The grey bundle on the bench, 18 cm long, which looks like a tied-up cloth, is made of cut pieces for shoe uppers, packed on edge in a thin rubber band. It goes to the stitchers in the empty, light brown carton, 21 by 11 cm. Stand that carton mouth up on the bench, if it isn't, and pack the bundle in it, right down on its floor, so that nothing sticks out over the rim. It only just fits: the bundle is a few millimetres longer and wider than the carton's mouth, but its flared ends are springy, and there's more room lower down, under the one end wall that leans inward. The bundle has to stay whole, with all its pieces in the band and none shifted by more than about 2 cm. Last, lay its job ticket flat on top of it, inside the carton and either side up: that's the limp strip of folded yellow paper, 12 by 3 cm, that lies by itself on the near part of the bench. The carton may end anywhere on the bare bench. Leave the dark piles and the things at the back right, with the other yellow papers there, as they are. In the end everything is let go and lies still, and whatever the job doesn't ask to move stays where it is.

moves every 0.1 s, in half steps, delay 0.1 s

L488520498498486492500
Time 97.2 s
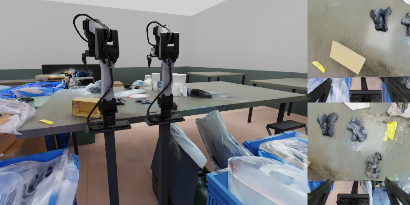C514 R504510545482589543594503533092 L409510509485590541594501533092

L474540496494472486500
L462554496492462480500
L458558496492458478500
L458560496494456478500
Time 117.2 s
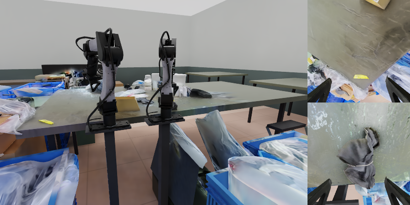C514 R527563547497600509597501524092 L401540501471592526564539433092

R500522502500502500500
R500546504
R500558500496504500500
R500554498496506500500
R500542500498506500500
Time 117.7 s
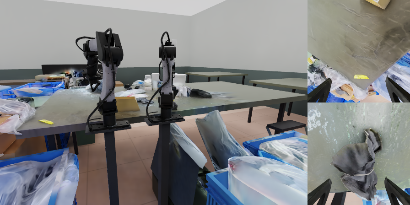C514 R527571548497600509597501524092 L401540501470592526563539433092

R498524498
R498520498
R498518502
R498520500498506502500
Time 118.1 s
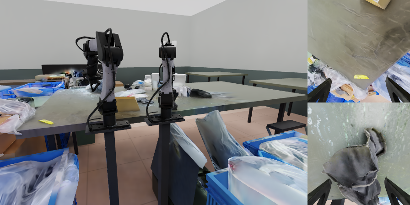C514 R527575548497600509597501523092 L401540501470592526563539433092

R498520500498506502500
R498518500498506502500
R498518500498506502500
R498518500500506500500
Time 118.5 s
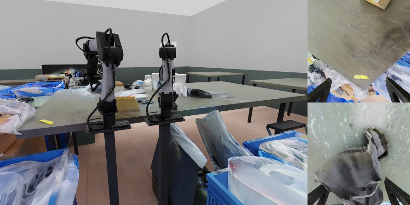C514 R527579549497600509597501523092 L401540501470592526563539433092

R498512500500506500500
R498504498498506502500
hold
hold
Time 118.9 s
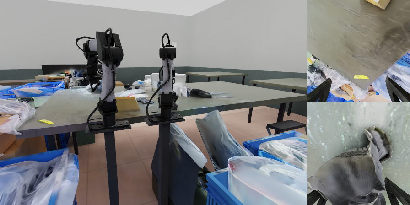C514 R527581549497600509597501523092 L401540501470592526563539433092

hold
hold
hold
hold
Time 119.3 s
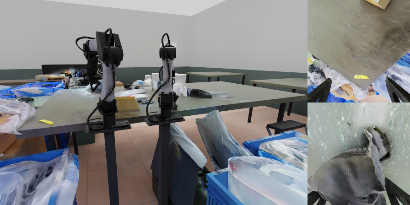C514 R527581549497600508598501521092 L401540501470592526563539433092

hold
R500498502500500500460
R500498504502500498460
R500498504502500500460
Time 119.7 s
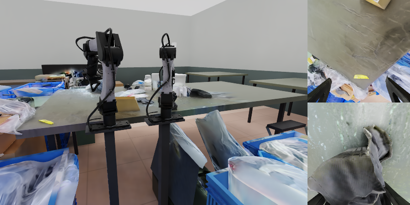C514 R527581548497600508598501520065 L401540501470592526563539433092

R500498502502500500460
R500498502502500500460
R500498502502498500460
R500498502502500500460
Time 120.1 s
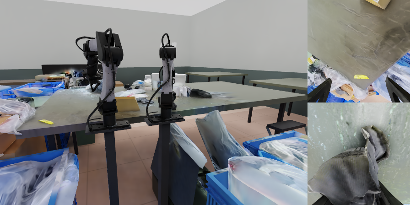C514 R527581548497600508598501520055 L401540501470592526563539433092

hold
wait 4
R498468502502494500490
R496438502502486502490
R478422504506476506490
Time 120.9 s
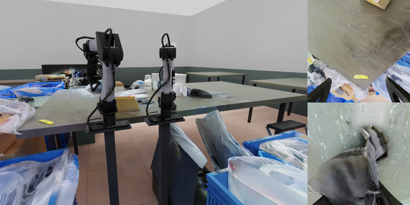C514 R527580547497600505598502520055 L401540501470592526563539433092

R462416518516466508490
R436428516516456512490
R416440509514450514490
R432456508512460512490
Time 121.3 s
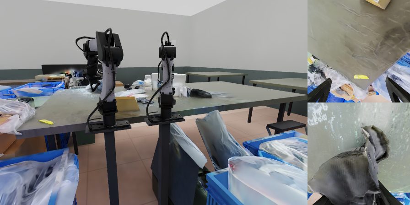C514 R523571546493600507594504533055 L401540501470592526563539433092

R430456507512460514490
R422452505512456514490
R432456506510462512490
R428452507512460514490
